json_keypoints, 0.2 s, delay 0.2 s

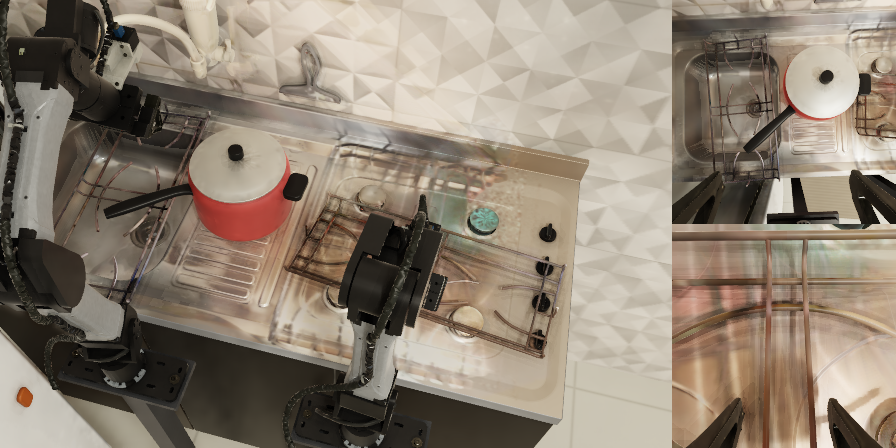R 308 -239 26, 56 -12 -82, -15 -99 4, 63. L 276 240 370, 49 -1 -87, -3 -100 0, 93. Camera -329 -245 1112, 55 14 -82, 25 -97 0
{"right": {"points": [241.2, -224.9, 124.4, 314.2, -198.1, 24.1, 301.6, -279.8, 27.2]}, "left": {"points": [217.9, 241.1, 475.2, 274.6, 183.1, 370.2, 278.2, 296.2, 370.7]}}

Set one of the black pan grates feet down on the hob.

{"right": {"points": [242.0, -225.3, 123.4, 312.3, -218.7, 24.1, 305.8, -260.3, 25.7]}}
